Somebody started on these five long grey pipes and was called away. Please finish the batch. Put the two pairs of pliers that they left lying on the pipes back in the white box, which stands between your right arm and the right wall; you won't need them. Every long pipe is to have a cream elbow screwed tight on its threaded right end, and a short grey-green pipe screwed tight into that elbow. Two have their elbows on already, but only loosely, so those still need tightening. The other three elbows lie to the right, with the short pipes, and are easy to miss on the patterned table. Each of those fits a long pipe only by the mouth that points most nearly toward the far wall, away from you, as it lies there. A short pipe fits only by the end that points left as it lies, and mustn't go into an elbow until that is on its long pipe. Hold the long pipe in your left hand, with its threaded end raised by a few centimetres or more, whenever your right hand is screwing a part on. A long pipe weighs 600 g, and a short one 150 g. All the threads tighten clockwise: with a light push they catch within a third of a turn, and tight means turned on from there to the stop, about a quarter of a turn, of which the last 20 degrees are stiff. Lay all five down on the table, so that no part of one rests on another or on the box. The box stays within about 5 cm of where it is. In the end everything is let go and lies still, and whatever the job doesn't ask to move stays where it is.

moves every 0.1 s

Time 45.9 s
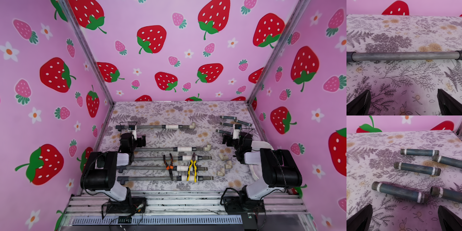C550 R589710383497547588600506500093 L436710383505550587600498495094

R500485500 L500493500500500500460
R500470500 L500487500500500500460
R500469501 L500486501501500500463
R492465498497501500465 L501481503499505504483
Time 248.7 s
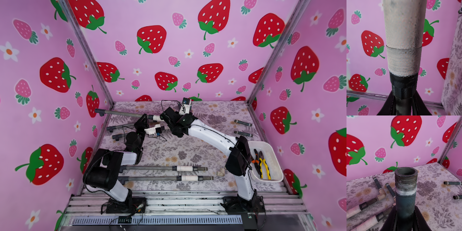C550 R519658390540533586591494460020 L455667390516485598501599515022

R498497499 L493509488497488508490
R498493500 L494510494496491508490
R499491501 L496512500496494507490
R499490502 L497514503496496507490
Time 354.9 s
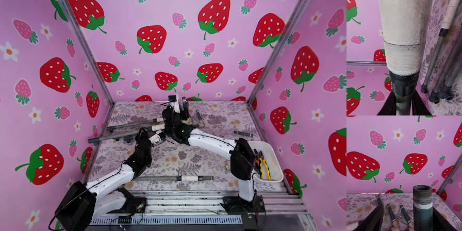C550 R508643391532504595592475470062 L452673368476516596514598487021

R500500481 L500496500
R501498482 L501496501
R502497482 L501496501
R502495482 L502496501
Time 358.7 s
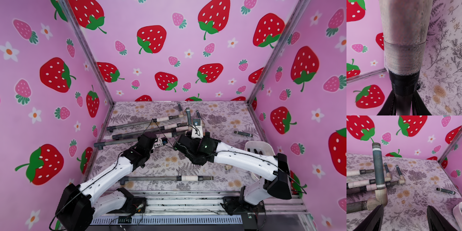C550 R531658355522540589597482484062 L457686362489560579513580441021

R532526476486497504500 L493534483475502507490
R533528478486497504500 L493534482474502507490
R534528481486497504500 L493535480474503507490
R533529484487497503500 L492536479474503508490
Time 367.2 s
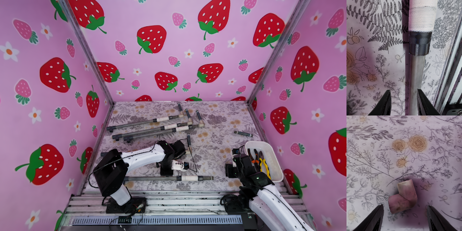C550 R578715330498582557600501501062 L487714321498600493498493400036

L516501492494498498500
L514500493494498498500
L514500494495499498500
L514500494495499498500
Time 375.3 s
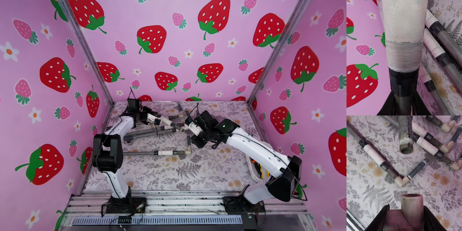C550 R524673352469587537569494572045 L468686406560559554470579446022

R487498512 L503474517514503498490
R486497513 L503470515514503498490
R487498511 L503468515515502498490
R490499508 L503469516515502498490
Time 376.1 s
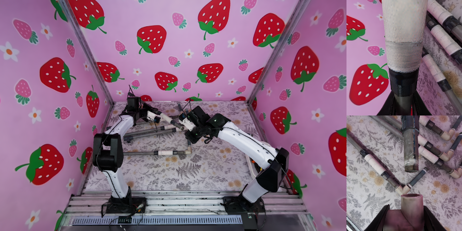C550 R517672358469587537570494571045 L469680410563552558470585456022

R493500506 L499494501
R496500504 L499497500
R499500503 L499498499
L499498499
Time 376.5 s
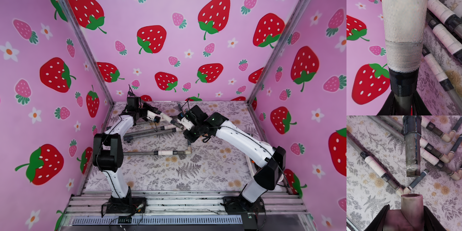C550 R516672359469588537570494571045 L469680411563551558470585457022

L499498499
L499498499
L499498499
L499498499
L499498499
L499498499
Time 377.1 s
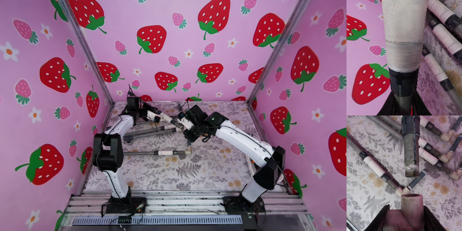C550 R516672359470588537570494571045 L469679411563551559470585457022

hold
hold
hold
hold
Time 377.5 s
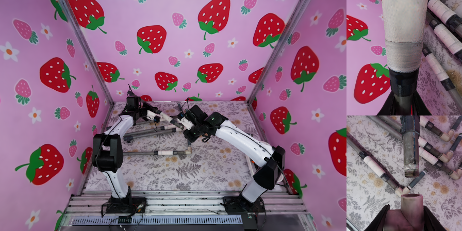C550 R516672359470588537571494571045 L469679411563551559470586457022

L499502500
L499502500
hold
hold
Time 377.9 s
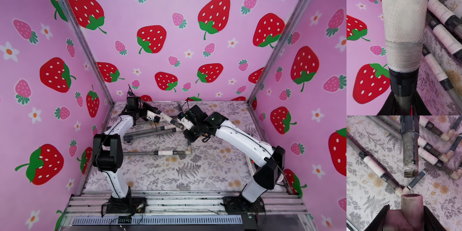C550 R516672359470588537571494571045 L469679410562552559470585457022

hold
R494500505499500504490
R489500511496500508490
R485501514497500508490
R484501515498500507490
R484500512499499505490
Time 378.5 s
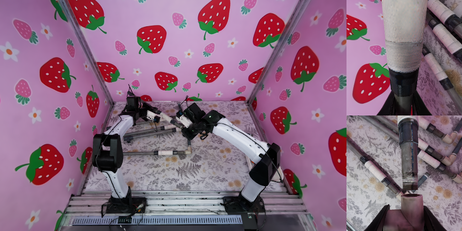C550 R513673363468588536571497570045 L469679410562552559470585457022

R484498511500499504490
R488497508500499504490
R493498505
R495497502495500508490 L503500499
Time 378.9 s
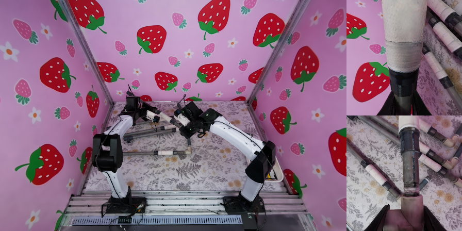C550 R510674365467588535571499570045 L468679411562552559470585457022

R495496501490501513490 L504500499
R494496501486501517490 L503500499
R494495500484501518490
R494495500483501519490
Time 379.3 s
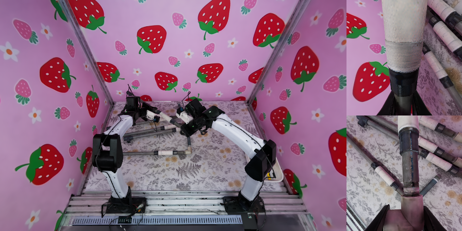C550 R510673365456587525572517568045 L468679411561552560470585457022

R494495499483501519490
R494495499481501520490
R494494499480501521490
R494494498479501522490
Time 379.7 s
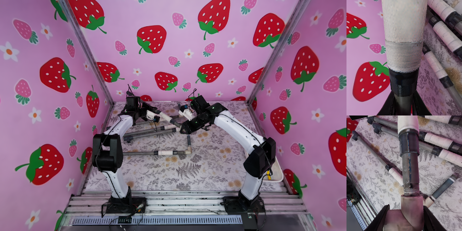C550 R509673365442581511568541560045 L468679411561552560470585457022

R495494498479502523490
R496494497479502523490 L502500500505500495490
R496495497478501523490 L502499500510500491490
R495496497478501523490 L502500500514500487490
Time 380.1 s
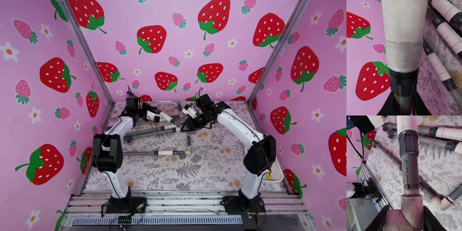C550 R510671365428569498561564547045 L469679411563546562475588460022

R495496497478500524490 L501499499515499486490
R495494497479501525490 L501495500517499485490
R495491499480501526490 L501489502520499484490
R495489500480501527490 L500485503522499484490
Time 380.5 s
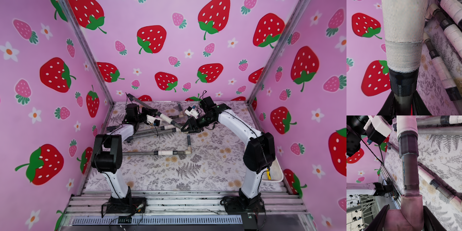C550 R510673365418556489551580531045 L469682410567534567485593468022

R495488501480501527490 L500484504523498483490
R496489501479501527490 L501488503521498482490
R498491500477501526490 L501493502519498481490
R500490500476501526490 L500493501519497481490
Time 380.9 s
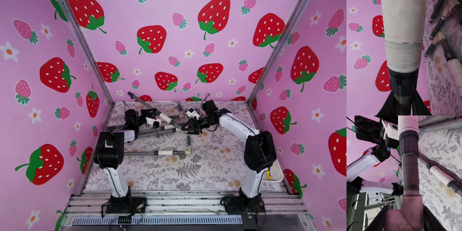C550 R509672365407532484531595511045 L469681411569510572500599486022

R501487501477501526490 L499488501521496480490
R501485500484500519490 L499482499518496484490
R502481500491498513490 L498477498515496488490
R505477497495497509490 L498474496512496491490
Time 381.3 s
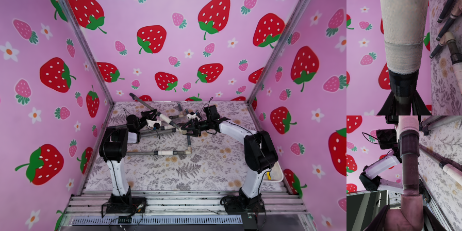C550 R508674366403516483517598495045 L469683413569499573509599492022

R508481494498497507490 L499476495511497493490
R511485491498498506490 L500482495509498494490
R513487488498498505490 L501485495508498495490
R514488487498498504490 L501487495507498495490
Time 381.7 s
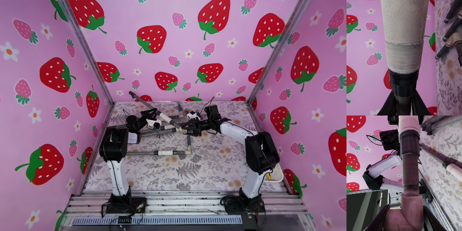C550 R508671365402514483515599496045 L469680412568494573512599497021

R512489489498497504490 L498489497506498496490
R511490491498497504490 L497489499506498497490
R510491492498497505490 L497489500506498498490
R509491493497498504490 L497490501505498498490
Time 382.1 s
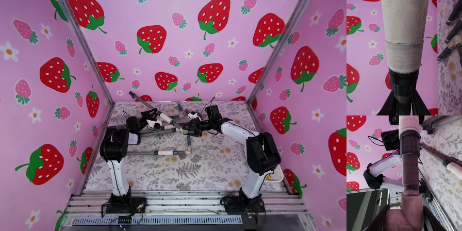C550 R509671364402514483515599496045 L470679411568491573514599499021

R509491493497498504490 L497491501504498498490
R509492493497498504490 L497492501504498499490
R508493493497498504490 L496493501503498499490
R506494494498497503490 L494494502503498499490
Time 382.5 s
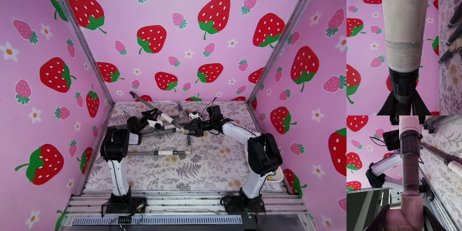C550 R511670364402512483513599495045 L471678410569490572515599500022

R503495495498497503490 L493495502503498500490
R501496496499498502490 L492496503503497500490
R500497496 L492497503502497500490
R499498496 L492498504501497500490
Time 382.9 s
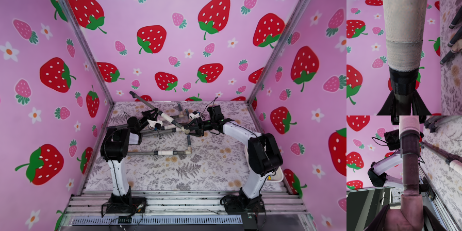C550 R511669364402511483512599494045 L472677410569488571516599501022

R499498496 L493499503501497500490
R500499496 L493499503501497500490
R500499496 L493500503
R500499497 L493500504
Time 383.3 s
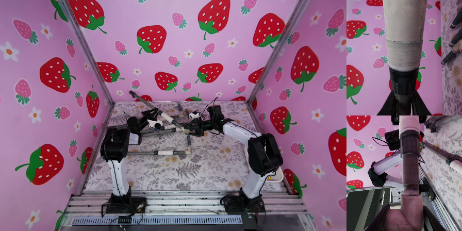C550 R511669364402511483512599495045 L471677410569487571516599502022

R500499497 L494501504
R499500497 L494501504
R500500497 L494501503
R500500497 L494501503
R500499497 L495501503
R500500497 L495501503
R500500497 L495501503
R500499497 L495501503
R500500497 L495502503
R500500498 L495502503
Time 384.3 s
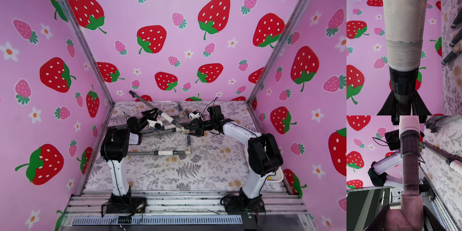C550 R511669364402511483512599495045 L471677410569487571516599502022

R500500497499499500518 L495502503
R500500497499499500518 L495502503
R500499497499499500516 L495501503
R498503506503503498500 L506504499
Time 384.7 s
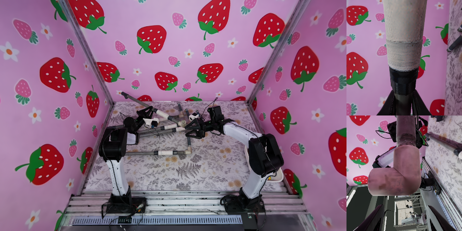C550 R512667360403506476508599489061 L461676414558485580518598505022

R497507511506505497500 L526506491499509503490
R496507512506505496500 L536506487499514504490
R511506515506505497500 L531506487499513504490
R526504517505505497500 L517506491499510504490
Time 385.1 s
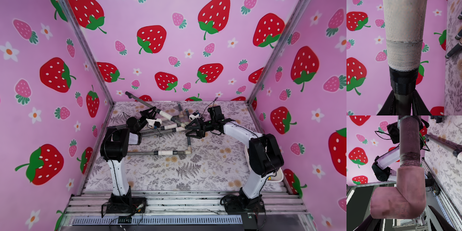C550 R514666361403507478509599492061 L469676412565485575518598504022

R536504518499509493476 L502502498499503504490
R539510512491513489476 L493497504499498503490
R537517504486515486486 L491492507500495504490
R534518504485517484500 L491485508501494503490
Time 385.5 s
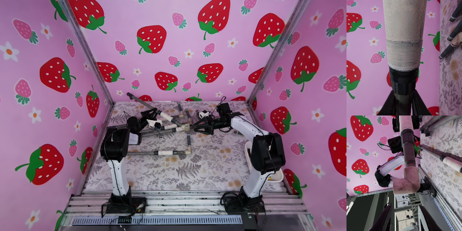C550 R524667366401512489513598486038 L469679412565490575515599500022

R533518506485518483500 L490478510503494503490
R534521509483519482500 L489471513505492502490
R534524511482519482500 L488465516506491502490
R535526511480520482500 L487462517507491503490
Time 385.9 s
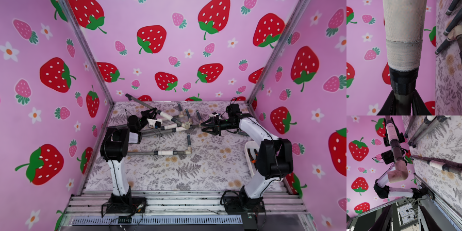C550 R535669369403524504522593471038 L468682415563495578512599496022

R536528510480520481500 L488463518507491503490
R537527509480520481500 L489464518507491503490
R538527509481520481500 L489467519507491503490
R539526509481520482500 L490469519506491503490
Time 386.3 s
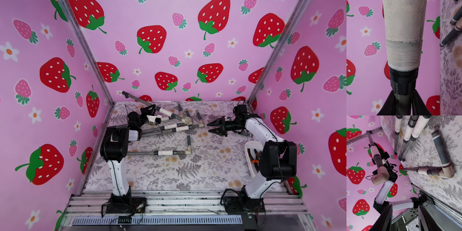C550 R547676372411541518528582449038 L466679421557497582508600498022

R540525509481520482500 L492471514506493502490
R541524510481521482500 L494474508506495501490
R542522511482521481500 L495477504505497500490
R543521512483521481500 L496477502505498500490
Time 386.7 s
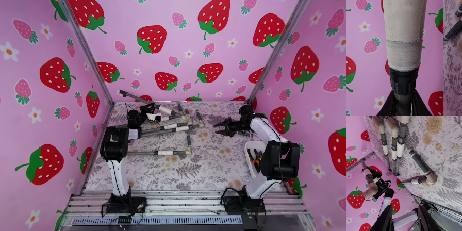C550 R558682375422557526527568431038 L464678423554498584507600499022

R544521512482521481500 L497476502506499500490
R545523512481521482500 L498475502506499500490
R546526512480521482500 L498475502506499500490
R547530511479521482500 L499477501506499499490
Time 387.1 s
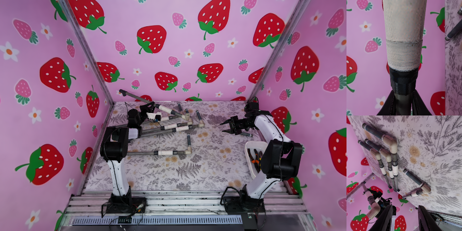C550 R570685379436571531521554419038 L464676424553496585506600500022

R549530509479521482500 L499482499505499499490
R550529508479522482500 L499487498503500500490
R550528508479522481500 L499492499
R551528508479522481500 L500496499
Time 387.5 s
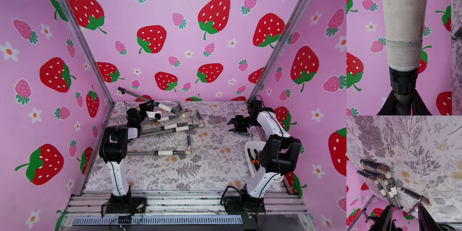C550 R581690382451582530512541409038 L464672424553494585507600503022

R551528507479522481500
R553528506479522482500
R553527504478522482500
R553527503478522482500
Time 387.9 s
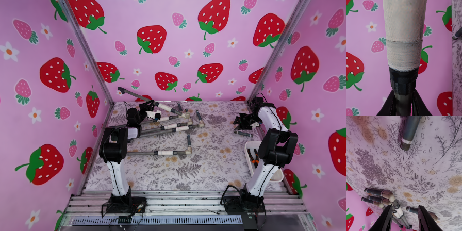C550 R596696388470592524497525403038 L464672424553494585507600503022

R553528501478522481500
R553529499478522481500
R549531497478521482500
R544530495479520484500
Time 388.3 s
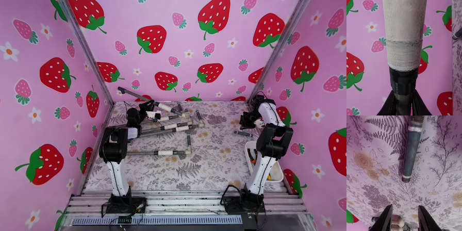C550 R607701392485597516482513402038 L464672424553494585507600503022

R537528492481517485500
R527521490485512488500
R520520488488508491500
R515520489491505493500
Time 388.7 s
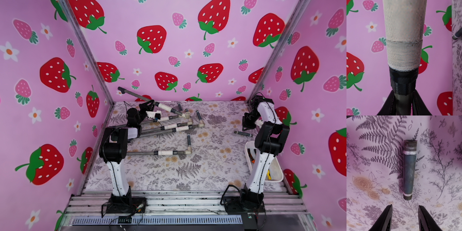C550 R614707392494600508471505404038 L464672424553494585507600503022

R514522490492504494500
R513525491492503495500
R512526490492502495500
R512526491492502495500
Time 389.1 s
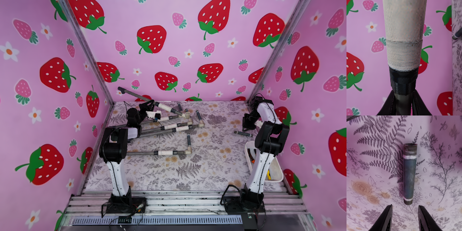C550 R615709392494600507470505405038 L464672424553494585507600503022

R511525491492502495500
R512525492493502495500
R511523491493502495500
R511520490493502496500
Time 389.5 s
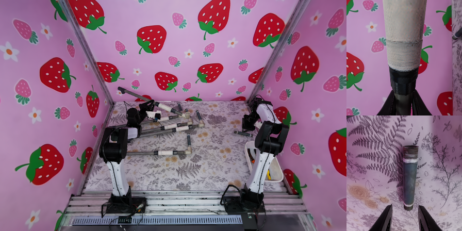C550 R615712392495600507470505405038 L464672424553494585507600503022

R510517491493502496500
R510516491493502496500
R509516490492501496500
R509516490492501496500
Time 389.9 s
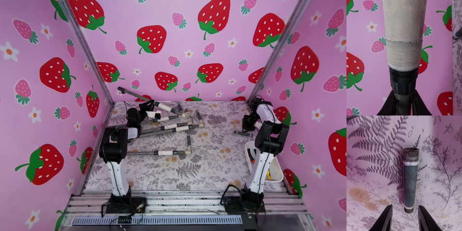C550 R616712392495600507470505405038 L464672424553494585507600504022

R508513491493501496500
R506507492495501497500
R503500495498501498500
R501498497
